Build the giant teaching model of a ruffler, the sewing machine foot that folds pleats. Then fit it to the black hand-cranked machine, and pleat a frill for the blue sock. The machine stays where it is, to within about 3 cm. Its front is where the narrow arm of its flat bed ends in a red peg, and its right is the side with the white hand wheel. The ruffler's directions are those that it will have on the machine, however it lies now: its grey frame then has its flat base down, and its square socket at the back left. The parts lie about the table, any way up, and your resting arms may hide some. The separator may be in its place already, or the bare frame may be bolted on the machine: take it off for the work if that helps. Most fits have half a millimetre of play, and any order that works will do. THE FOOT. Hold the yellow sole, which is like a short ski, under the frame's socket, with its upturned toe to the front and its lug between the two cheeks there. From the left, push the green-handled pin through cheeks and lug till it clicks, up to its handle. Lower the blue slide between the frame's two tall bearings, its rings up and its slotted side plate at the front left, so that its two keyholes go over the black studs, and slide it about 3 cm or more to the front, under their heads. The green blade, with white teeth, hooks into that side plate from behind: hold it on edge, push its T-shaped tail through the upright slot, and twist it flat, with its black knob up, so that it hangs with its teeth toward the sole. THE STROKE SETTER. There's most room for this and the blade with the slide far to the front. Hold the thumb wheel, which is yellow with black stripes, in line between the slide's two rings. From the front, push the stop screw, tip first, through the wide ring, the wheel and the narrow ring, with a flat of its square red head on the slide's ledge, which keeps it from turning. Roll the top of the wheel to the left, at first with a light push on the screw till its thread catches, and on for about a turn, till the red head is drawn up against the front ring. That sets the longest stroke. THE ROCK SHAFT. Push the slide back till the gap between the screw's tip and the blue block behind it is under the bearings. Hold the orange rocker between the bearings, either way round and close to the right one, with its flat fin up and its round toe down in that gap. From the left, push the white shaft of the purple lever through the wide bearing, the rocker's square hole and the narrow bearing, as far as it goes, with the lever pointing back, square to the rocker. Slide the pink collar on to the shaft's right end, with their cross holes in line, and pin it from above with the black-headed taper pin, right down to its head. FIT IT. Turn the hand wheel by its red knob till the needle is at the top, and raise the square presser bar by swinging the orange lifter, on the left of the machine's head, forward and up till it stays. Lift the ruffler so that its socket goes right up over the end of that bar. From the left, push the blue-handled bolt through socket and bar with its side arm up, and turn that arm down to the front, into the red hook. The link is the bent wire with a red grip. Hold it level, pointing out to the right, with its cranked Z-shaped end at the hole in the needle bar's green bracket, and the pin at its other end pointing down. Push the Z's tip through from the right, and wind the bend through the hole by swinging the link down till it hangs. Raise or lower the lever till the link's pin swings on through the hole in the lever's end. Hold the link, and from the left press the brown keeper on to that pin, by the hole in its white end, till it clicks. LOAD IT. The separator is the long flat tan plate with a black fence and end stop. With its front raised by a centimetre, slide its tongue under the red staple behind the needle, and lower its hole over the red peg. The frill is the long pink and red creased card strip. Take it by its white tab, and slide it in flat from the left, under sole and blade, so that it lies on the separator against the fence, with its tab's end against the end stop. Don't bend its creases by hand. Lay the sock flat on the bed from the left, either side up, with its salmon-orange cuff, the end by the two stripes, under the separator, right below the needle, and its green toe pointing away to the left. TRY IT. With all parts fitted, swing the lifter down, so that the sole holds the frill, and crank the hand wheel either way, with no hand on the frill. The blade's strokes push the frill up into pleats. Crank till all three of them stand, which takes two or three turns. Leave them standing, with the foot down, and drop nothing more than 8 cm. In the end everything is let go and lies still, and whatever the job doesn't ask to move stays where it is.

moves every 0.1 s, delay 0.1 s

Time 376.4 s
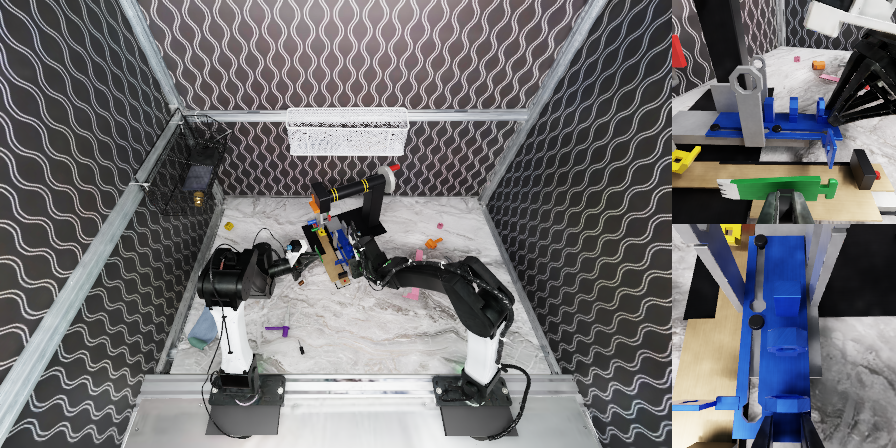C550 R516711382470572563592504540016 L483704381589516543543503410009

R519506490496497496490
R519506490496497496490
R519506490496497496490
R519506490496497496490
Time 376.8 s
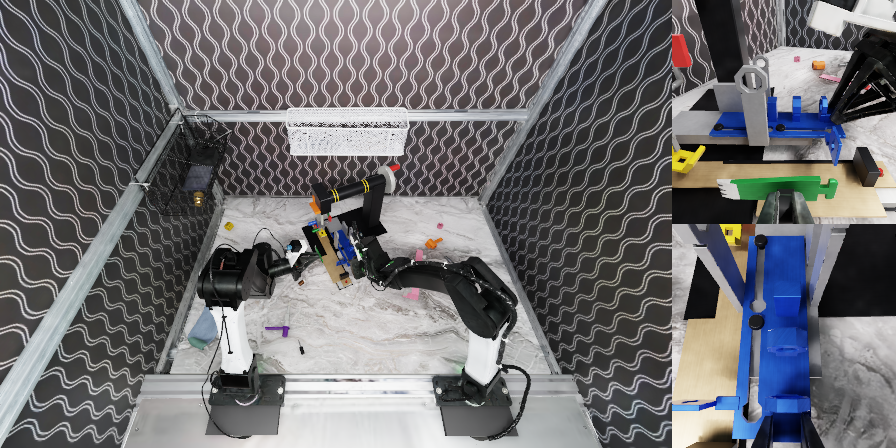C550 R517711381469572562591504541016 L483704381589516543543503410009

R519506490496497495490
R519506490496497495490
R518506491497497495490
R518506491497498495490
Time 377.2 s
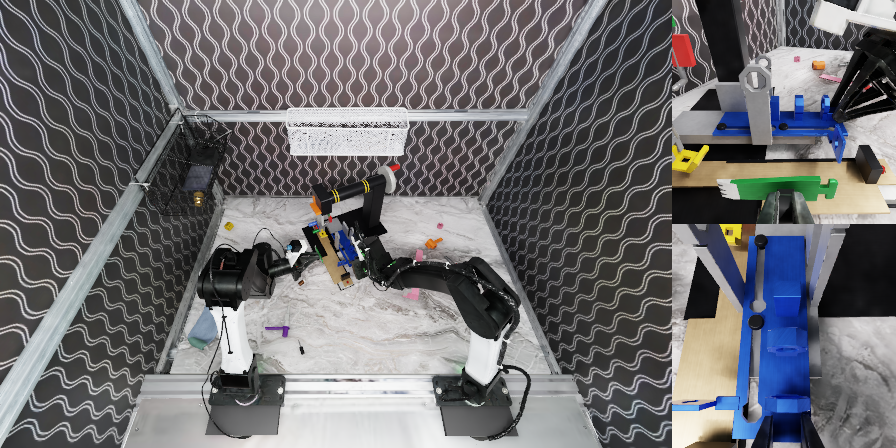C550 R518711381467572562590504543016 L483704381589516543543503410009

R517506491496498495490
R516506492496498496490
R516506492496499496490
R516506492496499496490
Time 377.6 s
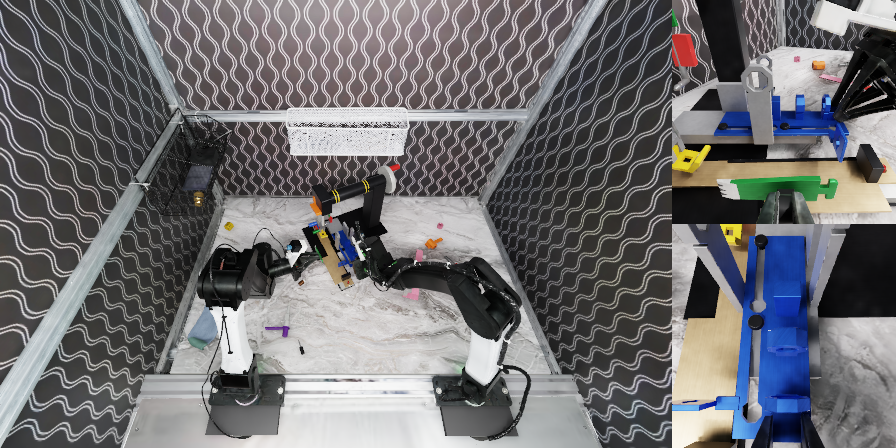C550 R518711381467572562590504543016 L483704381589516543543503410009

R516506491496499495490
R516506492496499495490
R516506492496499495490
R516506491496499495490
R516506491496499495490
R516506492496499495490
R516506492496499495490
R516506492496499495490
R516506491496499495490
R512505492497499496490
R509504493498499497490
R509504493498499497490
R506503495498499498490
R504502496499499498490
R503502497
R501501498500499499490
R498500499500499500490
R498499500
R498499500
R498499500
R498500500
R498500500
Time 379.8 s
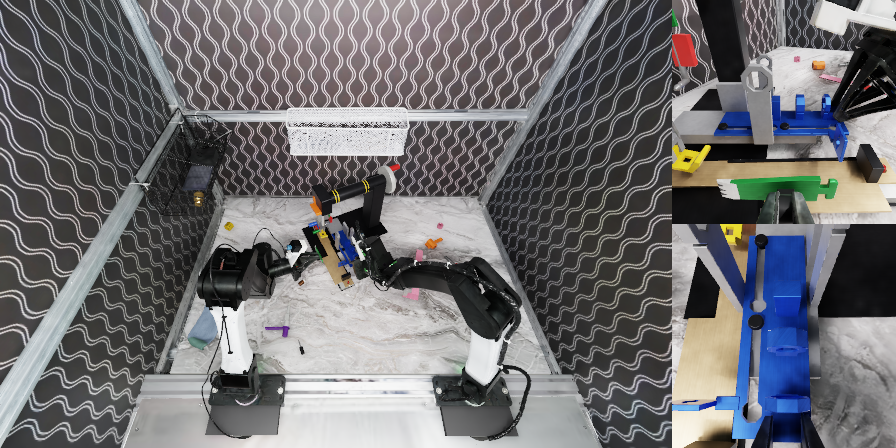C550 R518711381467572561590504544016 L483704381589516543543503410009

R498500500
R498500500
R498500500
R498499500
R498500500
R498500500
R498500500
R498499500
R498500500
R498499500
R498499500
R498500500
R498500500
R498500500501500501514 L504502503499499501492
R498500500501500501512 L508504506499498501492
R498499500501500501510 L516506510499497502492
R502498505 L523508513498498502492
R502498505 L526509513
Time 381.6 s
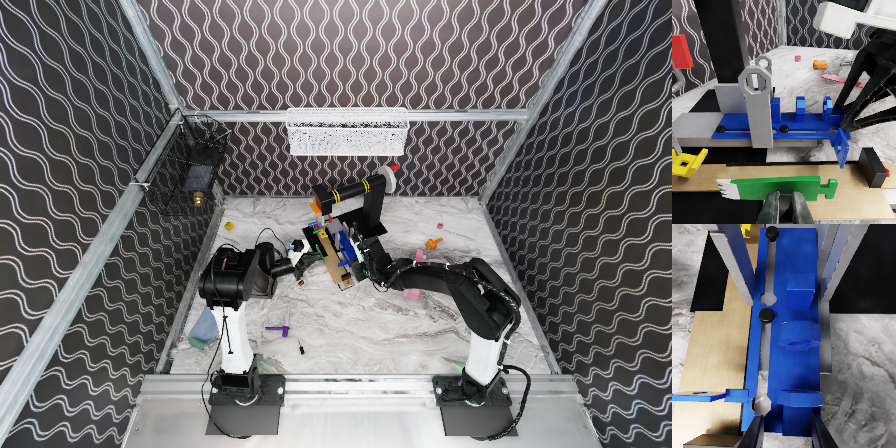C550 R517712379467573560589503545027 L486704382588516544544504410009

R502498505 L522511512498498501492
R502498505 L515511509497497501492
R502498505 L512509508498497500492
R502498505 L510506507
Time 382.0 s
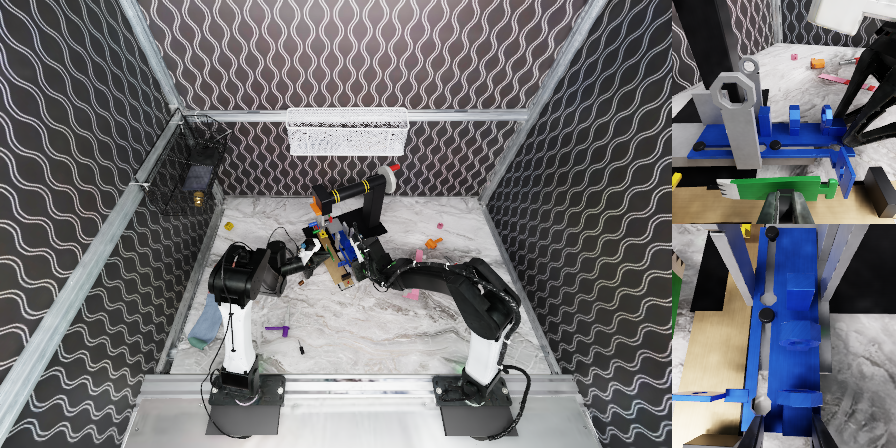C550 R517712379467573560589503545027 L493706383589518543543504410009

R502498505 L510506507
R502498505 L510505507
R502498505 L509504506
R502498505 L509503504501500500492
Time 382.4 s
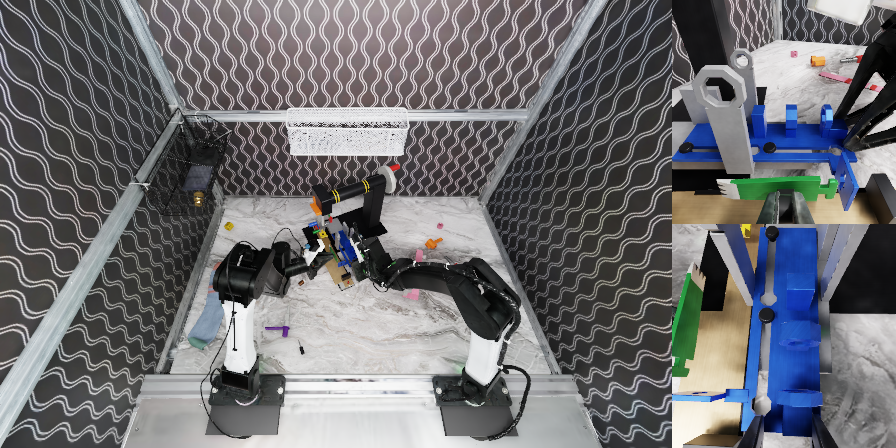C550 R517712379467573560589503545027 L496708383588519543543503410009

R502498505 L509504503
R502498505 L506503504
R502498505 L504503504
R502498505 L502502504
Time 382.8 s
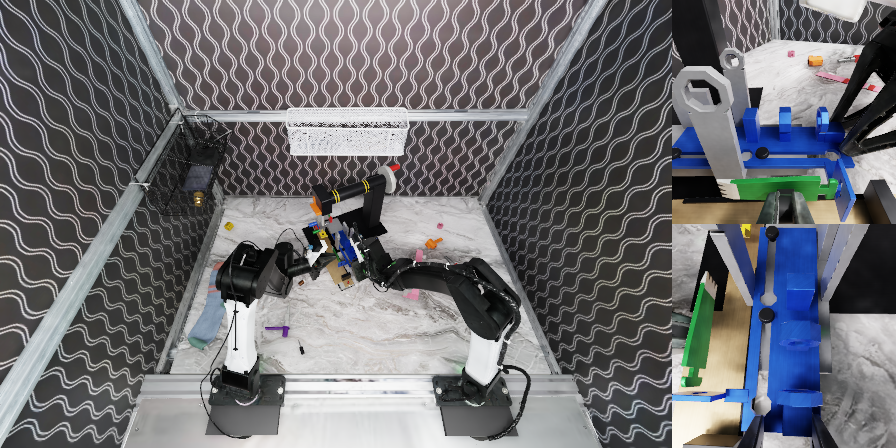C550 R517712379467573560589503545027 L498709383589519542542503410009

R502498505 L502502505
R502498505 L502501505
R502498505 L502501505
R502498505 L502501504
R502498505 L501500502
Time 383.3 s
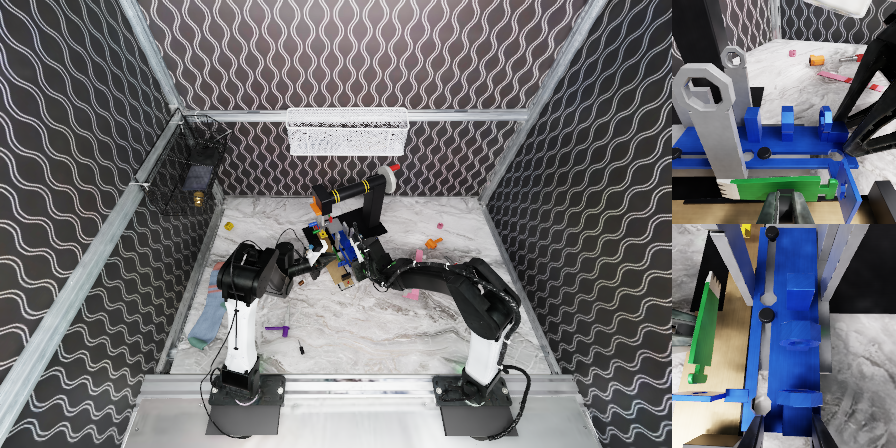C550 R517712379467573560589503545027 L498709384588519543543504410009

R502498505
R502498505
R502498505
R502498505
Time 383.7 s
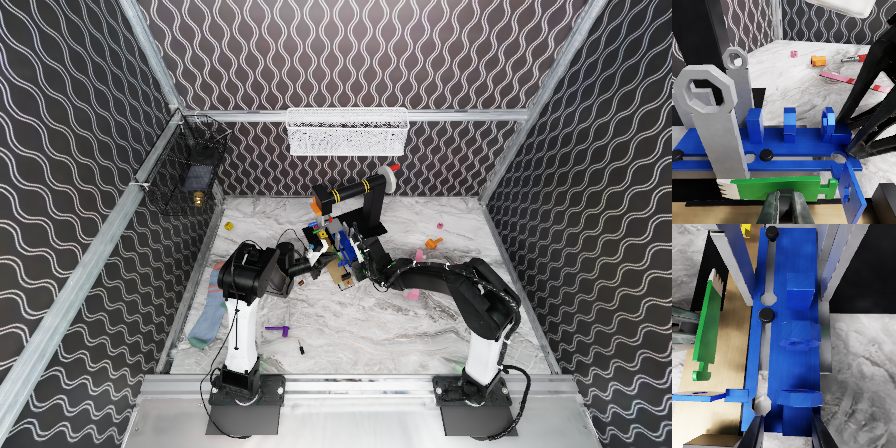C550 R517712379467573560589503545027 L498709384588519543543504410009

R502498505
R502498505 L501497499502501499492
R502498505 L501494499505501497492
R502498505 L501497498504501498492
R502498505 L500502496501501499492
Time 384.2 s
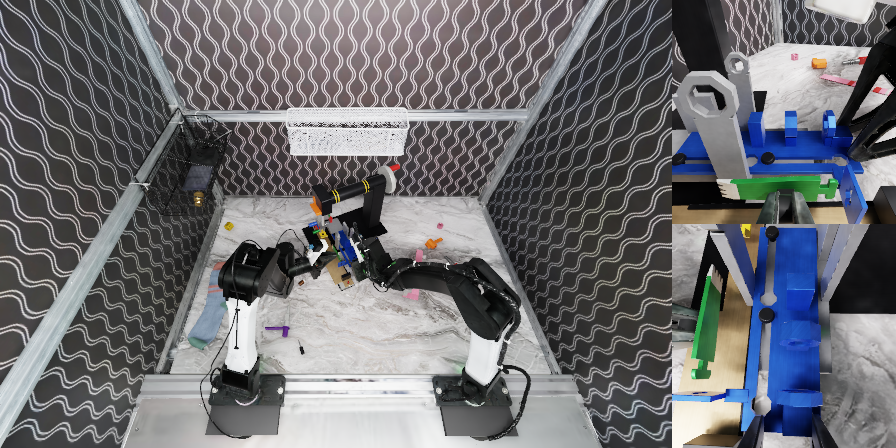C550 R517712379467573560589503545027 L498708384588517544544505410009

R502498505 L500505495
R502498505 L500506494
R502498505 L500506494
R502498505 L500504494
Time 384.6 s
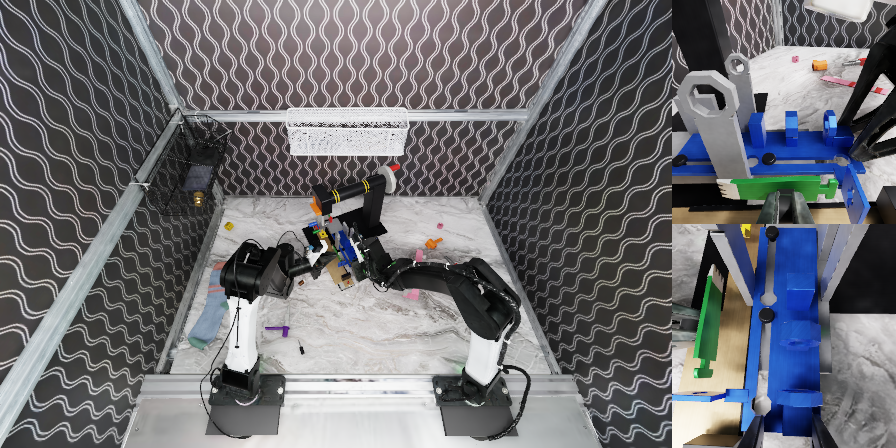C550 R517712379467573560589503545027 L499709385588516544544507410009

R502498505 L500503494
R502498505 L500503494
R502498505 L500503494
R502498505 L500504495
R502498505 L500502496
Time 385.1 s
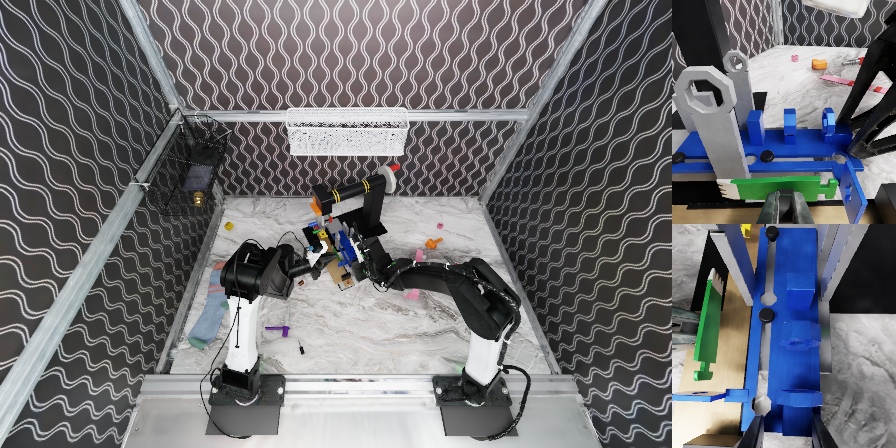C550 R517712379467573560589503545027 L498709384588516544544506410009

R502498505 L500501497
R502498505 L500501498
R502498505
R502498505
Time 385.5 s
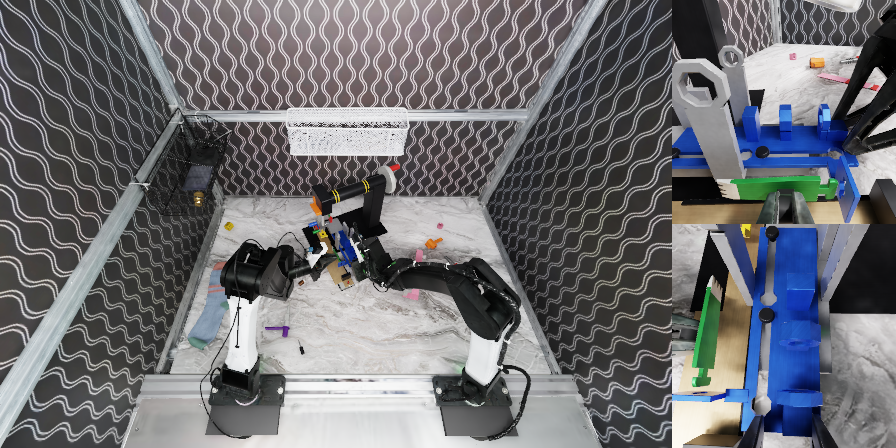C550 R517712379467573560589503545027 L498710383589516543543505410009

R502498505
R502498505
R502498505
R502498505 L501500499499500500492
R502498505 L502500497
R502498505 L503500495498500501492
R502498505 L503500494
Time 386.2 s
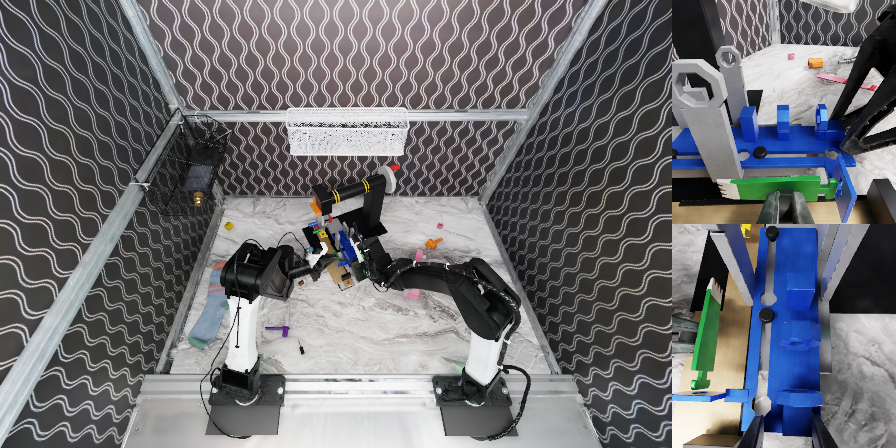C550 R517712379467573560589503545027 L499710383589516543543505410009

R502498505 L503499494498499501492
R502498505 L504499492
R502498505 L504499493
R502498505 L504499493
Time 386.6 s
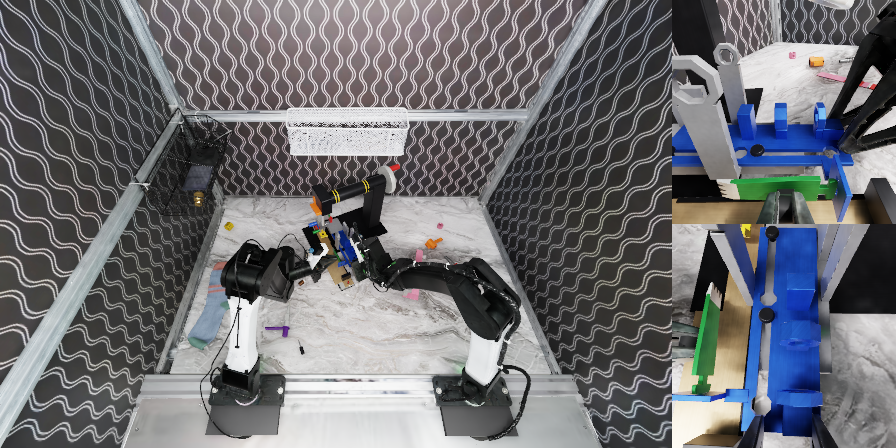C550 R517712379467573560589503545027 L499710382588517544544505410009

R502498505 L504499493497502501492
R502498505 L504499493497502501492
R502498505 L505499493497502501492
R502498505 L504499493497502501492
R502498505 L504500493
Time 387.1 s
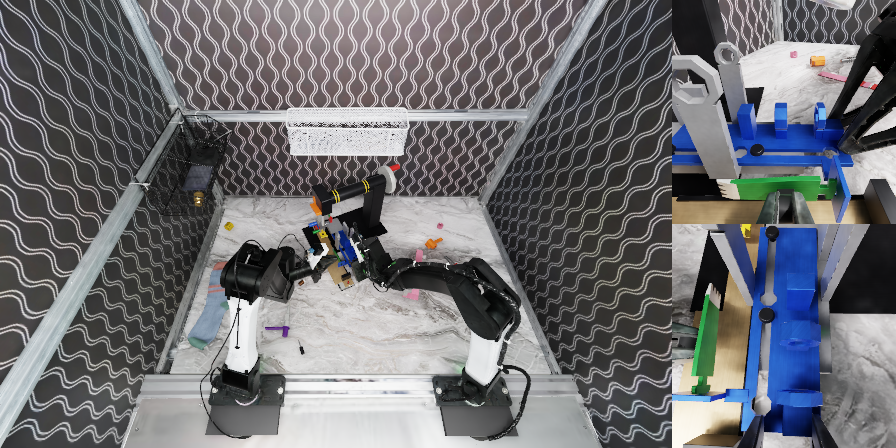C550 R517712379467573560589503545027 L499710382588517545545505411009

R502498505 L502500497
R502498505
R502498505
R502498505
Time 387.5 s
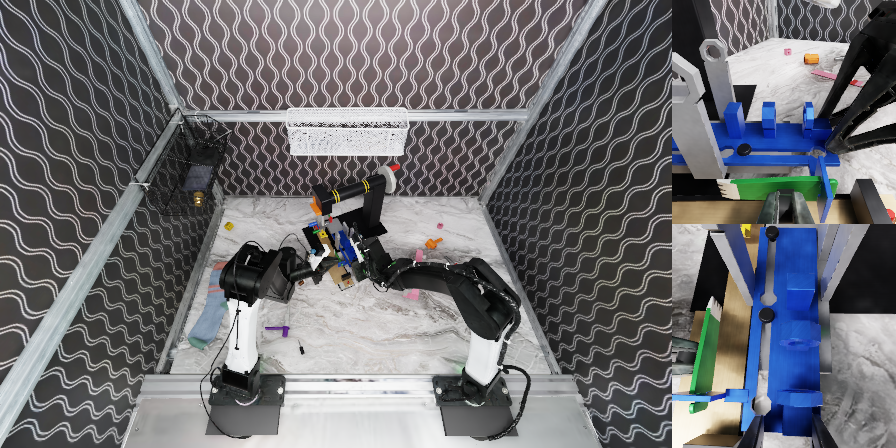C550 R517712379467573560589503545027 L500710380588519543543502410009

R502498505
R502498505
R502498505
R502498505
R502498505
R502497506
R502498505 L498507499496500504492
R502498505 L497516498492500509492
R502498505 L496517497490500511492
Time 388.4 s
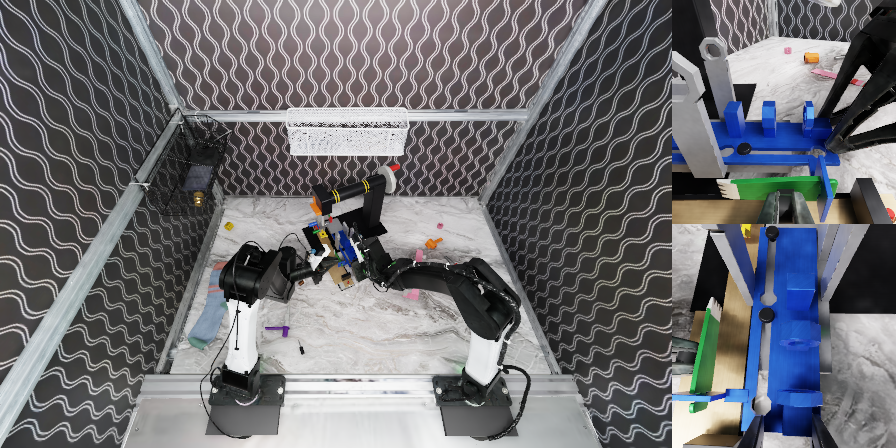C550 R517712379467573560589503545027 L500710380588521543543502410009

R502498505 L495519495489499513492
R502498505 L495518495489498514492
R502498505 L495517494489498515492
R502498505 L494517494489498515492
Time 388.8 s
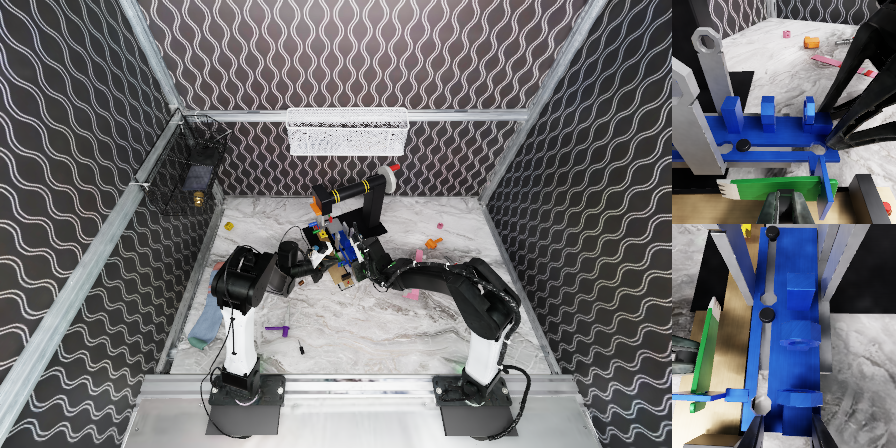C550 R517712379467573560589503545027 L500710380586531541543502410009

R502498506 L494517494489498515492
R502498506 L494517494489498515492
R502498506 L494516494489498516492
R502498505 L494516494489498516492
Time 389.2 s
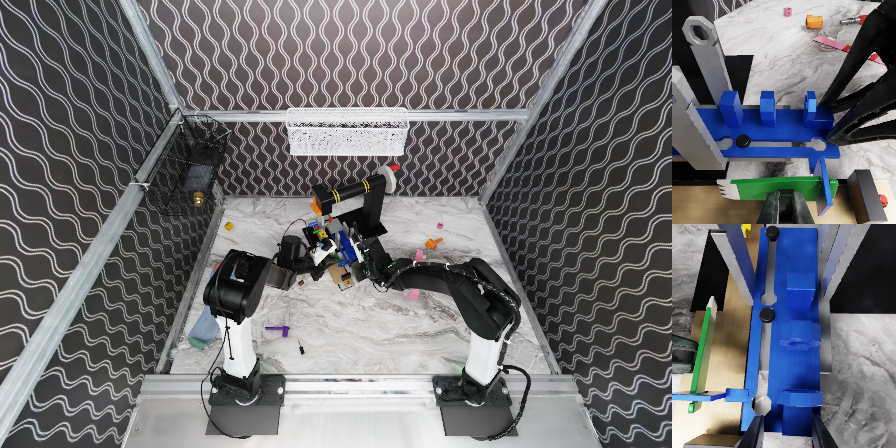C550 R517712379467573560589503545027 L500710380581542540543502410009

R502498506 L494515494489498516492
R502498506 L493514494489498516492
R502498506 L493514493489498516492
R502498505 L494512494490498516492
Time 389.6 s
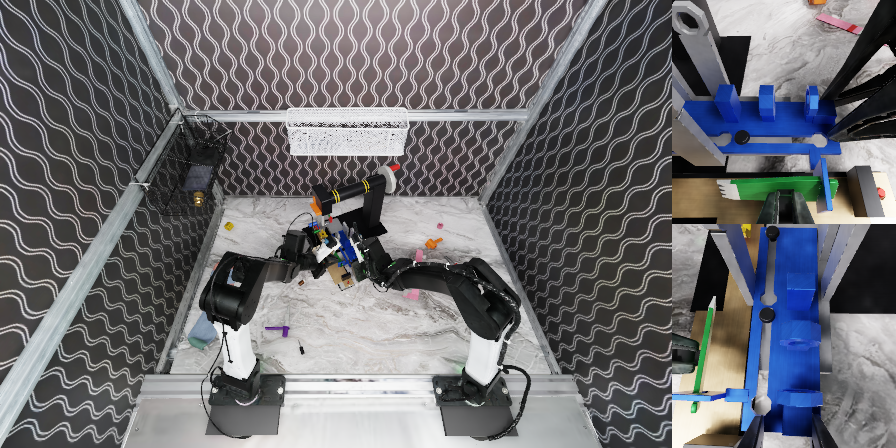C550 R517712379467573560589503545027 L500710380576554537543502410009

R502497506 L494510495491499515492
R502498506 L496507497493499513492
R502498506 L497504498495499511492
R502498506 L499501500497499509492
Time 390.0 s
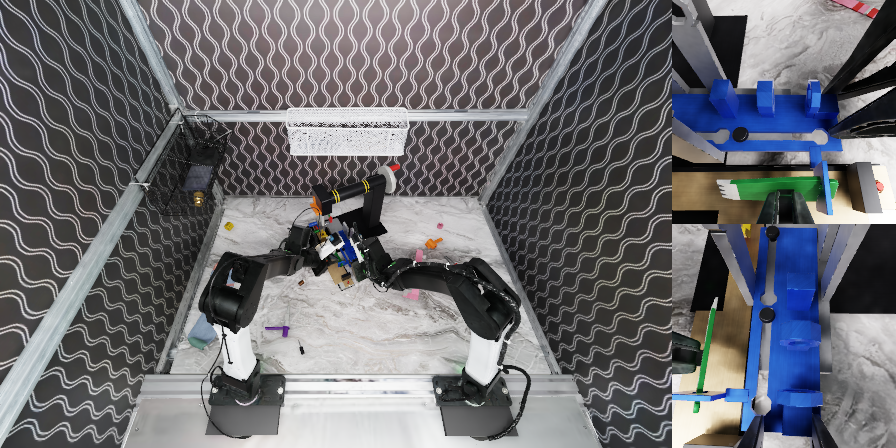C550 R517712379467573560589503545027 L500709380569563534543502410009

R502498506 L500498502498499507492
R502498506 L500498502499500505492
R502498506 L500498502500500503492
R502498506
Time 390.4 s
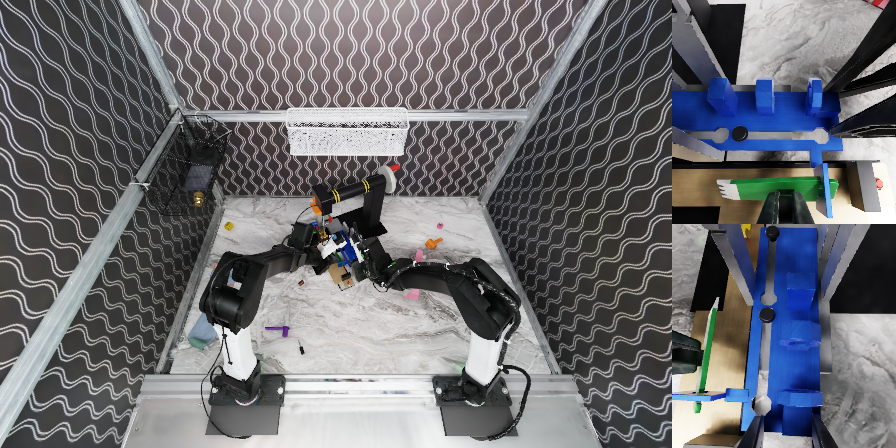C550 R517712379467573560589503545027 L500709380566567533543502410009

R502498506
R502498505
R502498505
R502498506
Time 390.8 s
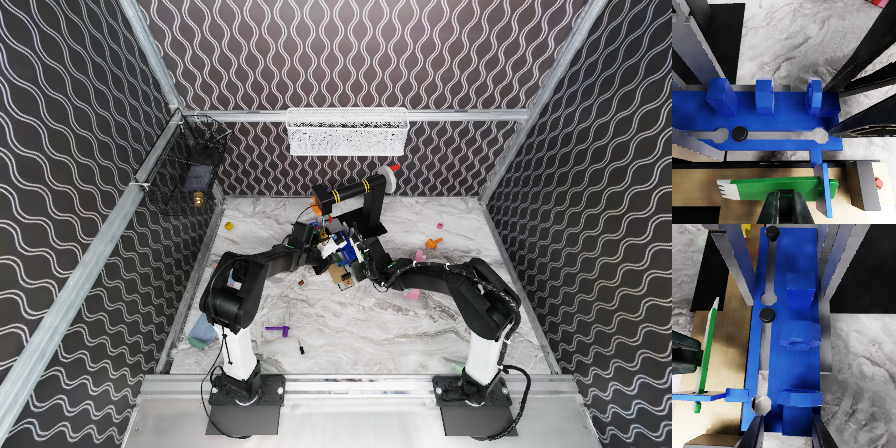C550 R517712379467573560589503545027 L500709380566568533543502410009

R502498506
R502498506
R502497506
R502498505
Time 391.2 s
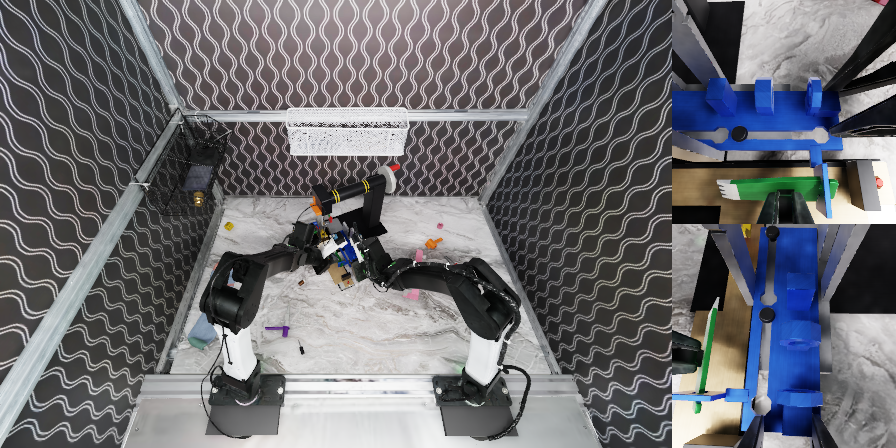C550 R517712379467573560589503545027 L500709380565569532543502410009

R502498506
R502498506
R502498506
R502498506
R505496502501502501500
R508494498499502500500
R511486493
R513479489499502499500
R510455510510501507513
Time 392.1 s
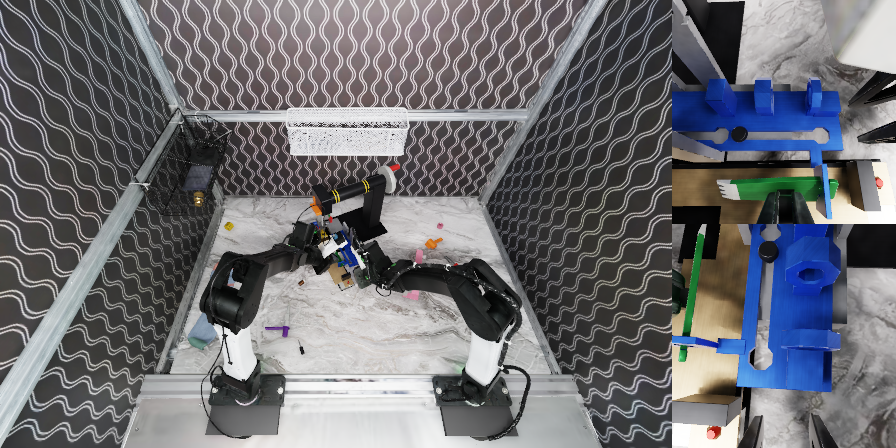C550 R521720370472584547587502548027 L500709380565569533543503410009

R498434536520503514513
R492430548525505517508
R489438552525506515500
R489444551525507514500
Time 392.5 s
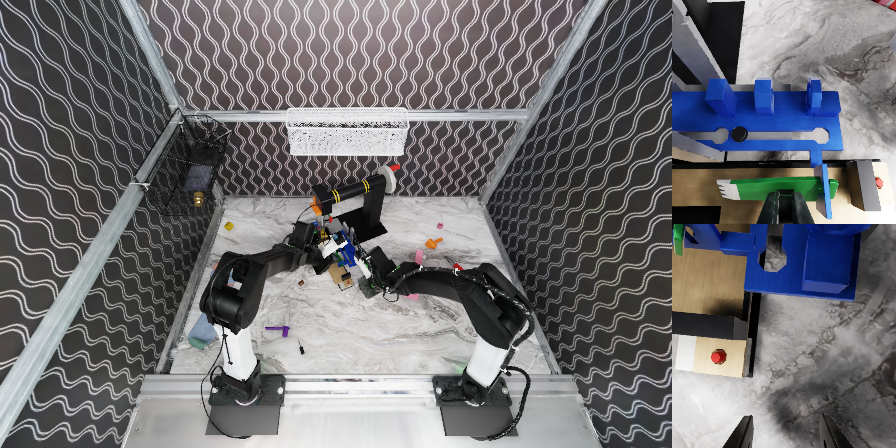C550 R524719362472588538585504552040 L500709380565569533543503410009

R489444552525507514500
R489443553526507514500
R487445551525507514500
R489443545524502515500
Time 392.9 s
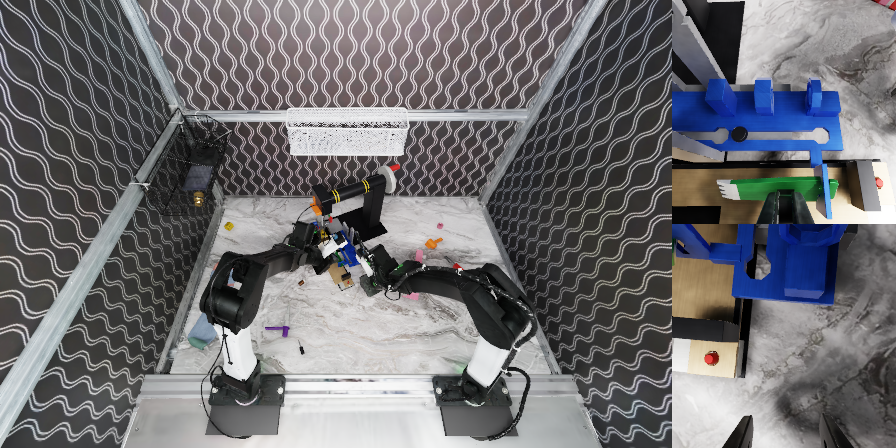C550 R526717364472587541586504550040 L500709380565569533543503410009

R501454540521498515500
R516468534516496513500
R516481527513495511500
R518493519510493510500
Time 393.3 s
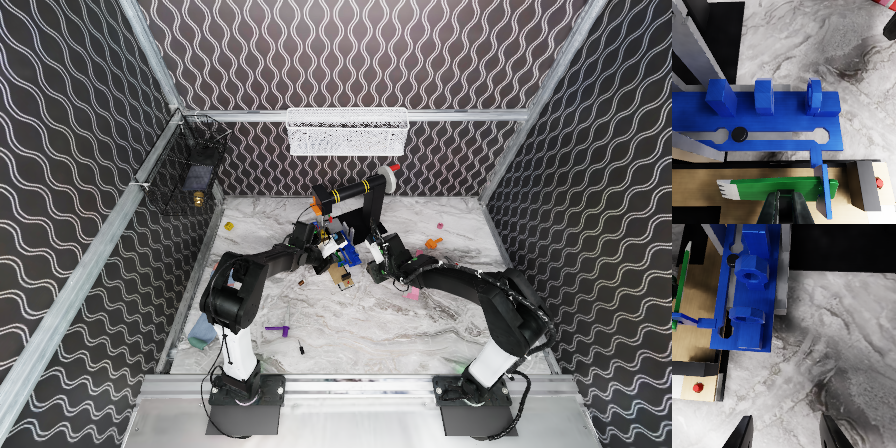C550 R530707372468580551587504548040 L500709380565569533543503410009

R518495516510492510500
R521494515511492510500
R525490516513493511500 L498503498498499502492
R524488515515492511500 L496506496496499505492
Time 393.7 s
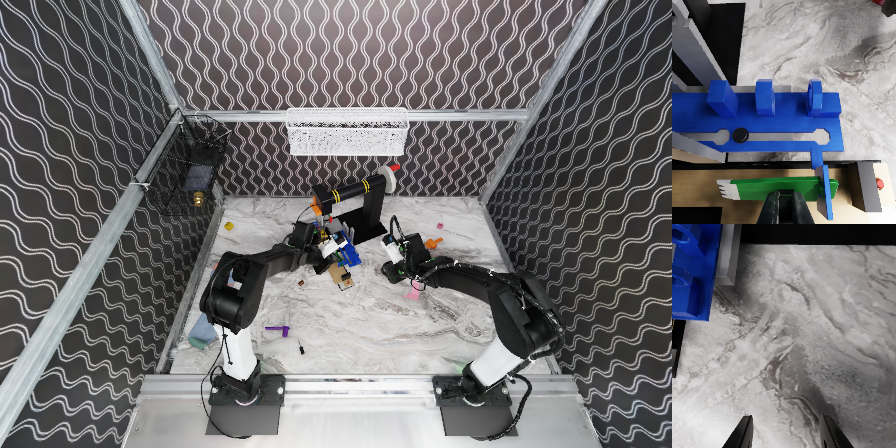C550 R545711373466581548587507549040 L500709380565569533543503410009

R523489513515492511500 L494508494494499507492
R524488512517491510500 L495509493493499508492
R525487510518491510500 L495509493493499509492
R525487509519490510500 L496509494493499509492
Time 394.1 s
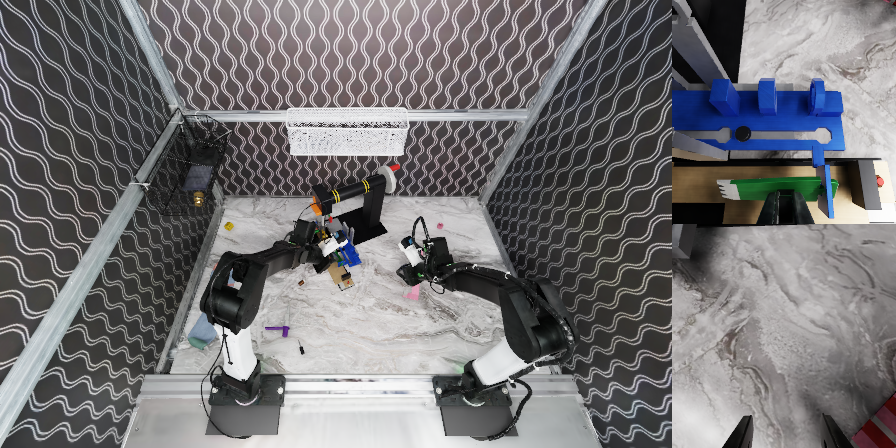C550 R558714372461578549586511551040 L500708381562572532543503410009

R526486510521490509500 L495510493492499511492
R526487511522490509500 L493512491491499513492
R527487511522490508500 L492514490490499513492
R529486513523491507500 L492515491489499514492
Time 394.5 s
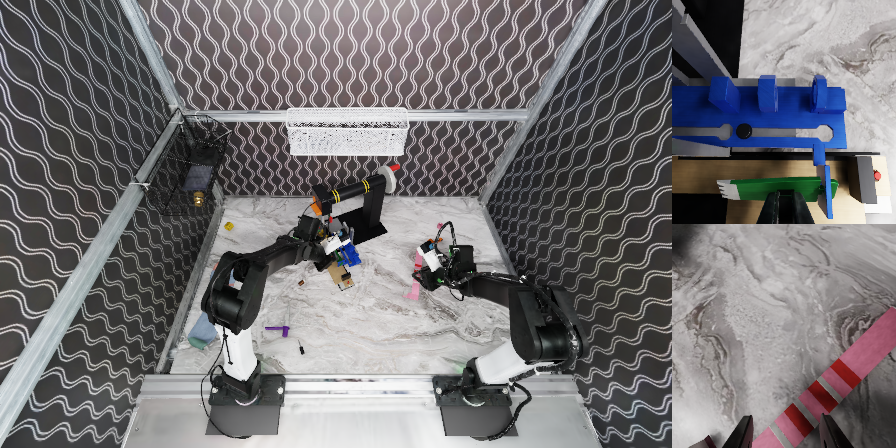C550 R572715371455572553584514553040 L499707380556577530544504410009

R530487515523492506500 L493516491489499514492
R531491515523492506500 L493515491489499515492
R518494513519492504500 L493515491490499512492
R519496510519492503500 L492515491490499512492
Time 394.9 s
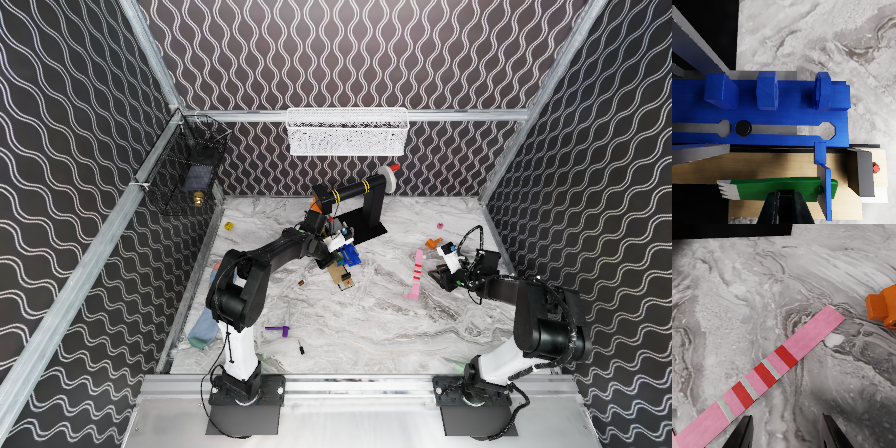C550 R585714373452563561584512554040 L499707380547584527544504410009

R523494509521493503500 L492515490490499512492
R532495509522494503500 L493514490489499514492
R525496508519495502500 L493514490490499512492
R523493505520495500500 L492514490490499512492
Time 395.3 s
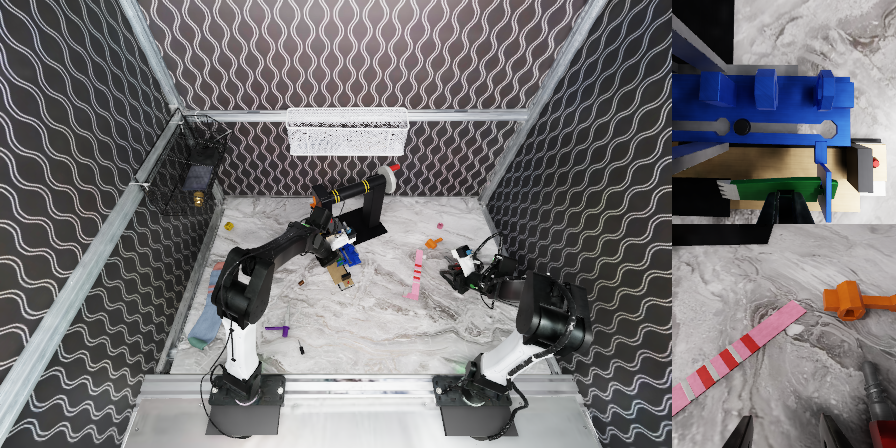C550 R596715373450555567584509554040 L500706380540589523544504410009

R526490504523495499500 L491514489490499513492
R534492501524496499500 L491514490489499514492
R526495501520496499500 L491513490490499512492
R518498500515497499500 L490514489489499513492
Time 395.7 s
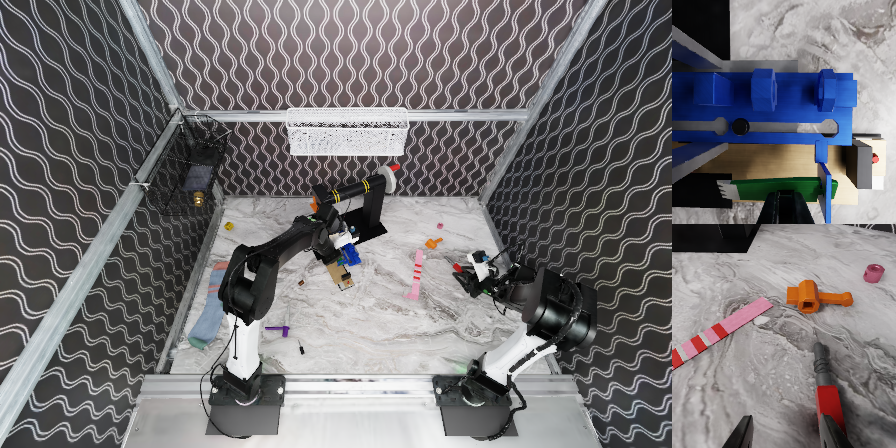C550 R607715372452546574585504553040 L500706381533592520543504410009

R514498501512499500500 L490514489489498514492
R517501501509501500500 L490513489489498514492
R518503500507502500500 L490513488490498513492
R509501502507500500500 L488513488489498516492
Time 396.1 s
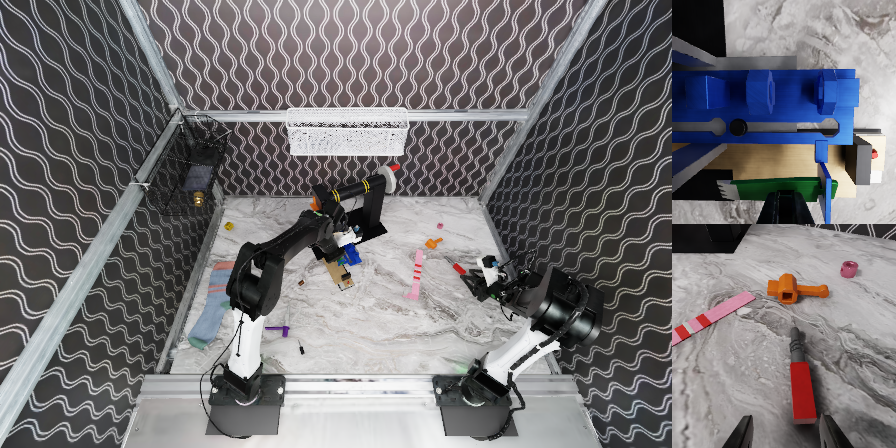C550 R613716370454543577587503550040 L500706381525595516542504410009

R503498505508498499500 L488512488487497519492
R499497506508497499500 L490511489487497519492
R499497506508497499500 L492511491488497518492
R499497506508497499500 L491511491491497514492
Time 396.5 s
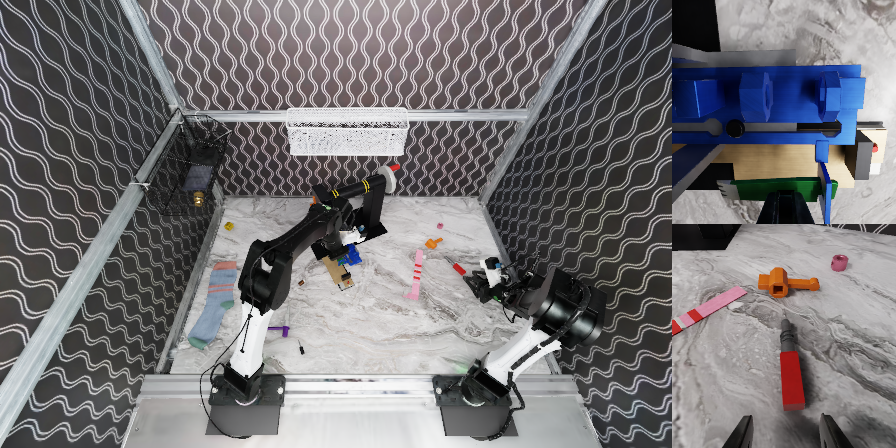C550 R615717369456544578588503548040 L501705381514599510542504409009

R499497506508497499500 L491510491491497513492
R499497505507497499500 L490510491491497513492
R500495505507498498500 L493510493492497511492
R501494504506499498500 L494511495494498509492
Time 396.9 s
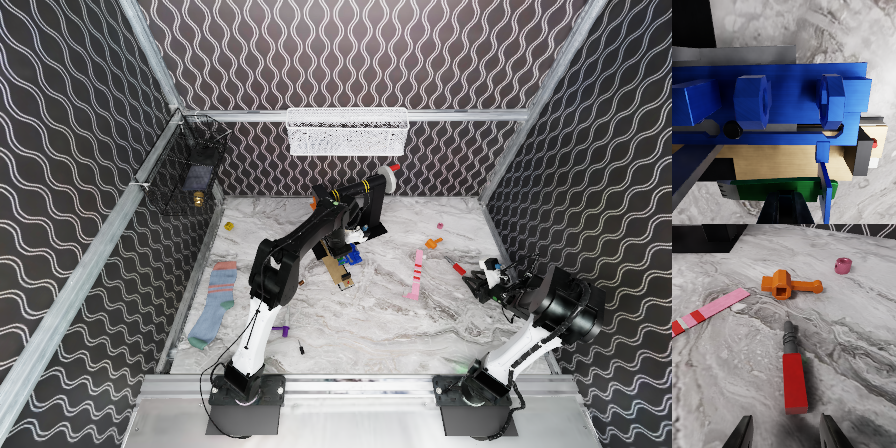C550 R614717370453541578587503550040 L501705381505600506542503409009

R502496503504499498500 L496510497496498506492
R501498502 L498510499497498505492
L498510498497498504492
L497510498498498504492
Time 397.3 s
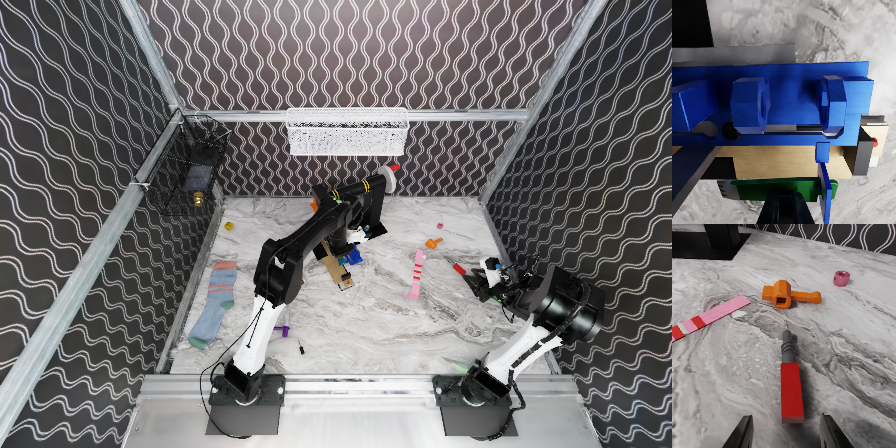C550 R614716371453538580586499551040 L502705381503600505541503409009

L496509498498498504492
L496509498498498504492
L497509498498498503492
L497509498498498503492
L497509498498498503492
L497508498498499503492
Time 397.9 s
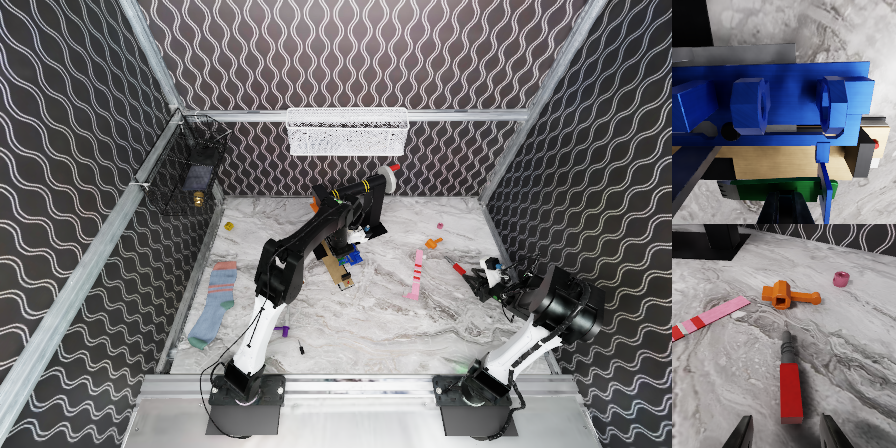C550 R614716371453538580586499551040 L502706381502600504542503409009

L498505498
L499502498
L499501497
L499501497
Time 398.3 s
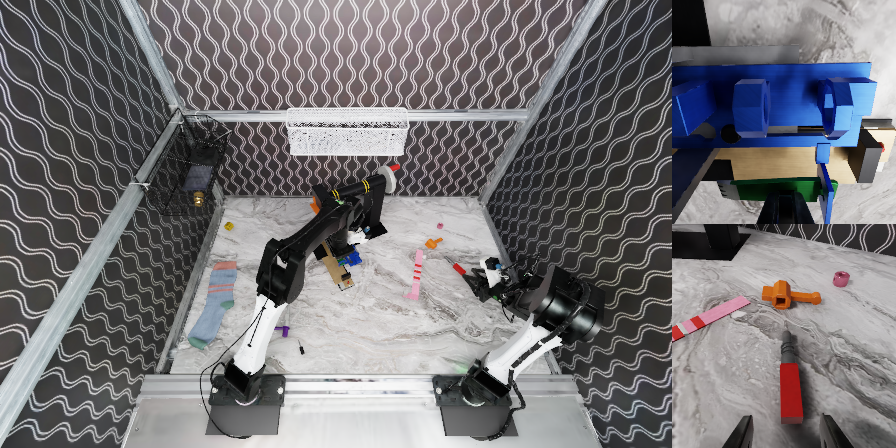C550 R614716371453538580586499551040 L501707381500600504543503410009

L499501498
L499501498
L499501498
L499501498
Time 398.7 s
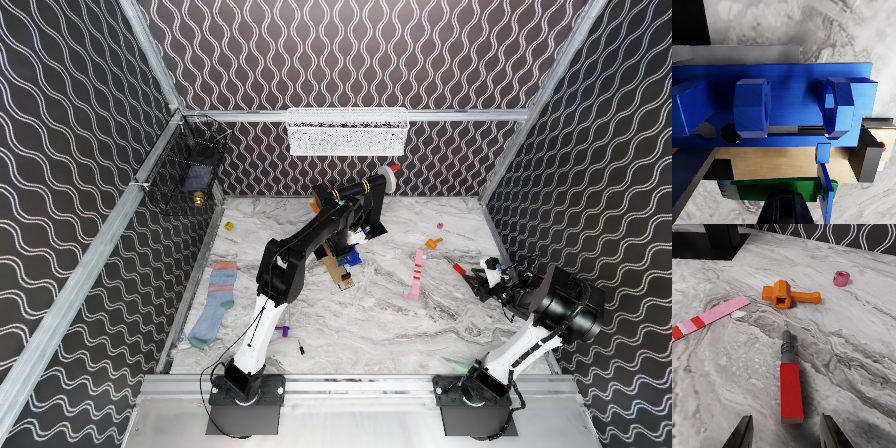C550 R614716371453538580586500551040 L501707381499600504543504410009

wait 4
R500503504501500498500 L499500499499500500514
R499505508502498498500 L499500499499500500509
R499508512502498498500 L500500499499500500507
R498508514502498497500
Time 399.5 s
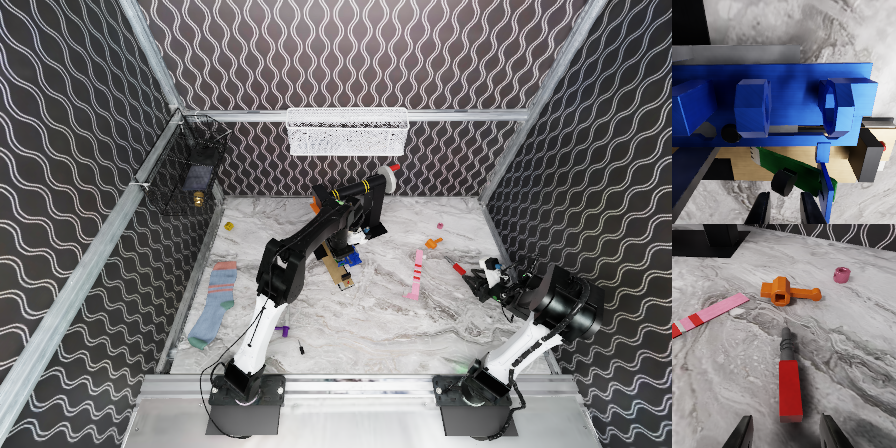C550 R614717372452538579586500551040 L501707381499600504543504410019

R498506514502498497500
R498504512502499498500
R499503511
R498504509 L499502499
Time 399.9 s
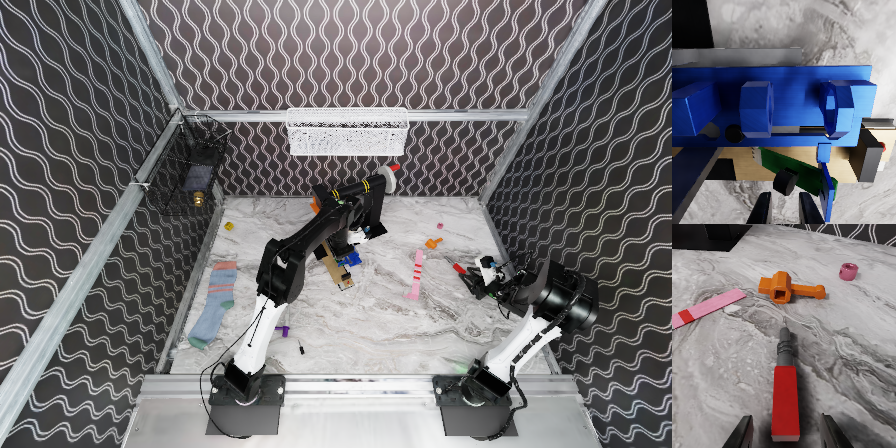C550 R613720375451539578584499554040 L501707382500600504543504410018

R499502508 L499502499
R498502506 L499502499
R497502505501500499500 L500501499
R497501503 L500501499
